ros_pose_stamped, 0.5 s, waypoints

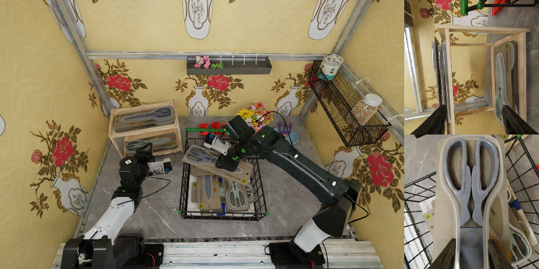R 270 -15 243, 22 44 -87, 89 -46 -1, 38. L 357 273 187, 95 -17 -25, -25 0 -97, 67. Camera -127 57 884, 64 0 -77, -1 -100 0
right_pose: {position: {x: 0.2698, y: -0.0146, z: 0.2430}, orientation: {x: -0.826, y: -0.503, z: -0.216, w: 0.136}}
right_gripper: {position: 0.0376}
left_pose: {position: {x: 0.3570, y: 0.2731, z: 0.1873}, orientation: {x: -0.520, y: 0.595, z: -0.479, w: 0.382}}
left_gripper: {position: 0.0673}

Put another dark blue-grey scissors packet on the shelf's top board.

right_pose: {position: {x: 0.2846, y: 0.0033, z: 0.2650}, orientation: {x: -0.864, y: -0.429, z: -0.236, w: 0.118}}
right_gripper: {position: 0.0000}
left_pose: {position: {x: 0.3160, y: 0.2203, z: 0.2120}, orientation: {x: -0.445, y: 0.636, z: -0.530, w: 0.342}}
left_gripper: {position: 0.0677}
